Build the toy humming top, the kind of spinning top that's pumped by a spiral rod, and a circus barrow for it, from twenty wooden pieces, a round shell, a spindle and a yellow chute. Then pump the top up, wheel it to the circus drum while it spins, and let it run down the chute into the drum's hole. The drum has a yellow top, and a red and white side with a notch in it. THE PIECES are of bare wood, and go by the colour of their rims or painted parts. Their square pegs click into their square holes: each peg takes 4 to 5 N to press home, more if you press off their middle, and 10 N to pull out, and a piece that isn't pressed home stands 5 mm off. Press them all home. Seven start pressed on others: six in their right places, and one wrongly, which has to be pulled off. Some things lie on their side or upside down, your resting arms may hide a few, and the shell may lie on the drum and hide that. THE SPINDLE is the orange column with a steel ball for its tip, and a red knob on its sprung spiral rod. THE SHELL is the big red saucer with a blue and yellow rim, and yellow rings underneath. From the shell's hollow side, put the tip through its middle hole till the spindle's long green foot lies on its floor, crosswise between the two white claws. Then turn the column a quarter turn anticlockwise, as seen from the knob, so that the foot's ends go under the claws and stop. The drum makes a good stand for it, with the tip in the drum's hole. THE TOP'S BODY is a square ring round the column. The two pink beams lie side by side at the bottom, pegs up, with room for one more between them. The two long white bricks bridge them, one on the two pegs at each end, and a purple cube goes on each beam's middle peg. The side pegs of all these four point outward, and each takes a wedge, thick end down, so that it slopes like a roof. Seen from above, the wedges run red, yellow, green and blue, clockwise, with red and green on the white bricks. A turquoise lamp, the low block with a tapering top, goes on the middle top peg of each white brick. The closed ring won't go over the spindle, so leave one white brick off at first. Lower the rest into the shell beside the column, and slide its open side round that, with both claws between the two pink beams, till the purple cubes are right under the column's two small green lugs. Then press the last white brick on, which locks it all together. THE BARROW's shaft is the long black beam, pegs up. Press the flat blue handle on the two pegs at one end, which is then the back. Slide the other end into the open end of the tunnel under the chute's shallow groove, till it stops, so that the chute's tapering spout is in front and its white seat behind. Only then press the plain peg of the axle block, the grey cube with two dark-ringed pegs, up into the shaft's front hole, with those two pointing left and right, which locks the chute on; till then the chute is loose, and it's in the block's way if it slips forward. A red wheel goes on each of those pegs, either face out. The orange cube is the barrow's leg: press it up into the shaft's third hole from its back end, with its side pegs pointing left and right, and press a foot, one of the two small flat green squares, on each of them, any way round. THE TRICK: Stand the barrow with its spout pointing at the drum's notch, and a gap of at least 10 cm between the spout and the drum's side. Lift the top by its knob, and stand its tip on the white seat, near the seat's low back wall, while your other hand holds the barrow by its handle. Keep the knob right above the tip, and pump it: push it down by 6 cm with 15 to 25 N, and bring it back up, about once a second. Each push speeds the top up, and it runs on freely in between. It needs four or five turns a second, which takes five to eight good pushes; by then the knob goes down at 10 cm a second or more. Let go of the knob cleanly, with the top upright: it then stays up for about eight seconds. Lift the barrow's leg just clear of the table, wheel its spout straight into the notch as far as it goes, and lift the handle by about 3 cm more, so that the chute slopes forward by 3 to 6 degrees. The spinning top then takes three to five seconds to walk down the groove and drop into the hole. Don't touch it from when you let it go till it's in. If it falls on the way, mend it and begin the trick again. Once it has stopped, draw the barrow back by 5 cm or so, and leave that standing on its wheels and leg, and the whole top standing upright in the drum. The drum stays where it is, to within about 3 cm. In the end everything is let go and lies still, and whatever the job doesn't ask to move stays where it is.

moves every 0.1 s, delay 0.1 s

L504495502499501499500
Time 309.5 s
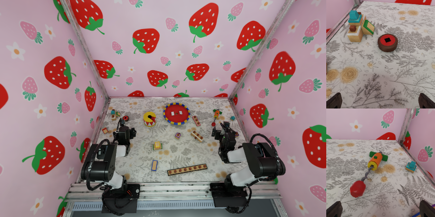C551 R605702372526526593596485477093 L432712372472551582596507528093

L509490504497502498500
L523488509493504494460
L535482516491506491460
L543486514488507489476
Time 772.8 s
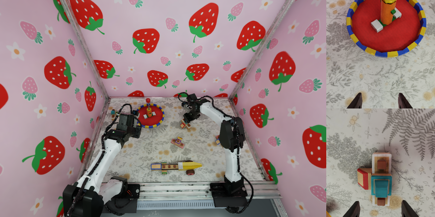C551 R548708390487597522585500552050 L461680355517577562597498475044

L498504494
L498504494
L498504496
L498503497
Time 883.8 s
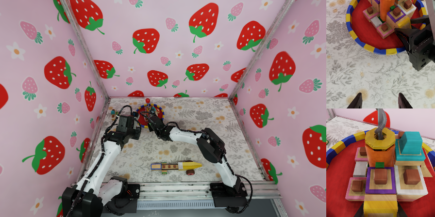C551 R481699385467549581592498539031 L461682354516577562597500474044

R495507494498497499490
R495507494498497499490
R495507494498497499490
R495507494498497499490
R495507494498497499490
R495507494498497499490
R495507494498497499490
R495507494498497499490
R495507494498497499490
R495507494498497499490
R500512495497498497490
R505517495496499495490
R505517495496499495520
R504517495496499495520
R504516495496499495518
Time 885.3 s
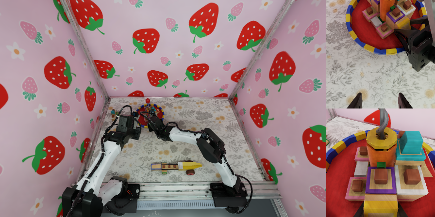C551 R480703383466553578591496542049 L461682354516577562597500474044

R507500503
R510487511503505502500
R511483514505506504500
R510482515505506504500
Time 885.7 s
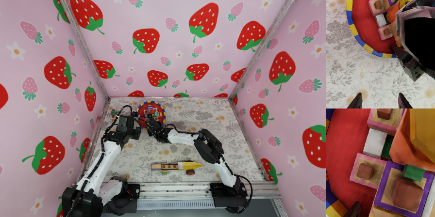C551 R479708379466558574589494546049 L461682354516577562597500474044

R508483513505505504500
R511477504505505504500
R513472495504505504500
R515466486504504503500
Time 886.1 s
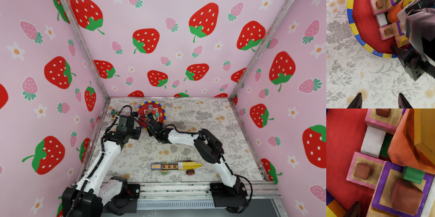C551 R481708379467557575589494544049 L461682354516577562597500474044

R513460479504503504500
R510461479504503504500
R505465478503502504500
R501474485503501503500
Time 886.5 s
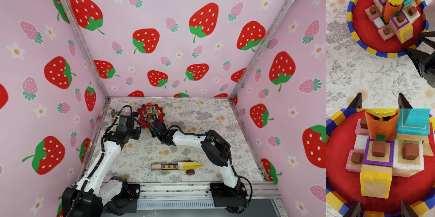C551 R486701373468556576590494542049 L461682354516577562597500474044

R501478493503502503500
R500479499503502504500
R499476502504502505500
R498474503504502506500
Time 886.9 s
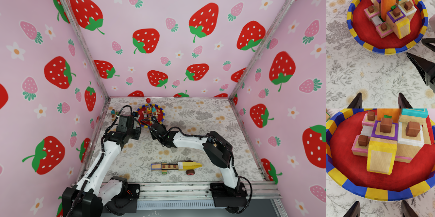C551 R487703371469558575590492543049 L461682354516577562597500474044

R497473503504502506500
R497474503504502506500
R497478503504502505500
R496485502503501504500
